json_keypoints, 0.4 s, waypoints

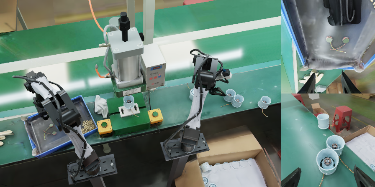R 252 -536 77, -52 -74 -43, -81 58 0, 89. L 292 413 122, -8 23 -97, -95 -31 0, 42. Camera -453 118 1215, 56 -14 -82, -25 -97 0
{"right": {"points": [314.5, -447.5, 128.4, 296.2, -567.5, 76.7, 207.2, -504.2, 76.8]}, "left": {"points": [301.1, 385.5, 237.8, 262.2, 404.0, 121.7, 320.8, 422.9, 121.4]}}

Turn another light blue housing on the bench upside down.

{"right": {"points": [313.8, -447.5, 121.4, 295.2, -567.3, 69.3, 205.7, -503.9, 71.0]}, "left": {"points": [302.4, 386.5, 238.4, 262.9, 404.1, 122.3, 321.6, 423.4, 121.7]}}
